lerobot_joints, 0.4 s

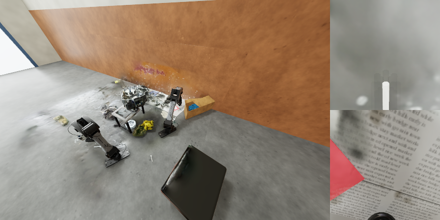R joints -50 137 115 -66 10 -103, 278 -639 23, -12 -12 -98, 79 -61 -2, 40. L joints 28 104 62 -48 0 -35, 271 406 22, 0 0 -100, 90 -44 0, 3. Camera -491 77 903, 61 -38 -69, -52 -85 0
{"right_j1.pos": -50.1, "right_j2.pos": 137.3, "right_j3.pos": 114.8, "right_j4.pos": -66.3, "right_j5.pos": 9.9, "right_j6.pos": -102.8, "right_grip.pos": 44, "left_j1.pos": 28.2, "left_j2.pos": 103.6, "left_j3.pos": 62.5, "left_j4.pos": -48.5, "left_j5.pos": 0.0, "left_j6.pos": -35.4, "left_grip.pos": 3}

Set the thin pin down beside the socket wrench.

{"right_j1.pos": -50.1, "right_j2.pos": 138.5, "right_j3.pos": 115.6, "right_j4.pos": -67.1, "right_j5.pos": 9.9, "right_j6.pos": -102.7, "right_grip.pos": 44, "left_j1.pos": 28.0, "left_j2.pos": 104.5, "left_j3.pos": 62.6, "left_j4.pos": -48.3, "left_j5.pos": 0.0, "left_j6.pos": -35.5, "left_grip.pos": 29}
